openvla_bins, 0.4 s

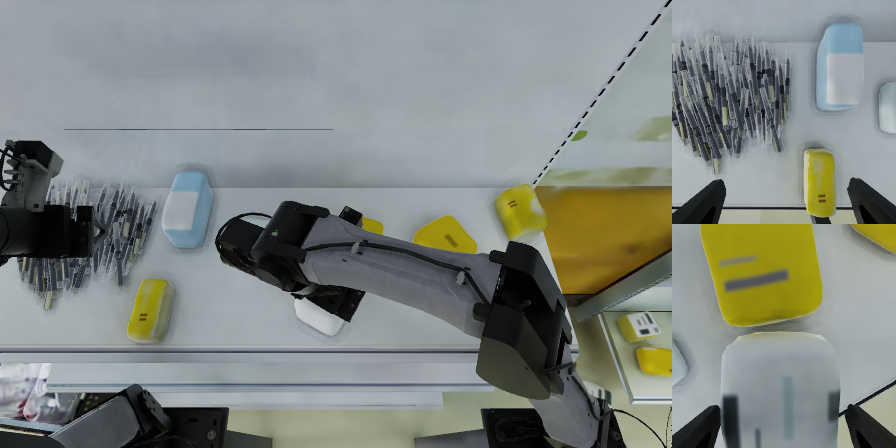R -10 97 660, 22 23 95, 86 42 -30, 91. L -388 10 584, 0 2 100, 100 0 0, 89. Camera 715, 0 -49 -87

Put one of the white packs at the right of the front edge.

129 135 138 127 129 128 255 128 128 128 128 128 128 250
